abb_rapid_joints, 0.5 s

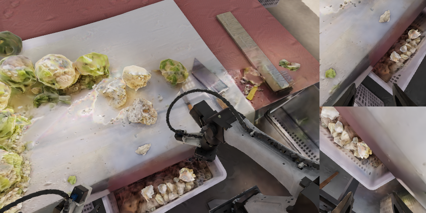R joints 6 88 58 -63 -6 -40, 232 -186 69, -8 10 -99, 72 -68 -12, 57. L joints 25 66 46 -57 38 71, 231 223 128, 41 -49 -77, -77 -64 0, 57. Camera 160 26 746, 41 -19 -89, -41 -91 1
T_ROB_R: MoveAbsJ [6.4,87.8,57.5,-63.4,-6.2,-40.3], vmax, fine, tool0;
T_ROB_R: g_MoveTo 57.2;
T_ROB_L: MoveAbsJ [25.2,66.5,45.6,-57.3,38.4,71.3], vmax, fine, tool0;
T_ROB_L: g_MoveTo 56.9;

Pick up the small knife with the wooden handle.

T_ROB_R: MoveAbsJ [1.6,103.2,76.0,-65.9,-3.4,-26.6], vmax, fine, tool0;
T_ROB_R: g_MoveTo 56.4;
T_ROB_L: g_MoveTo 57.4;
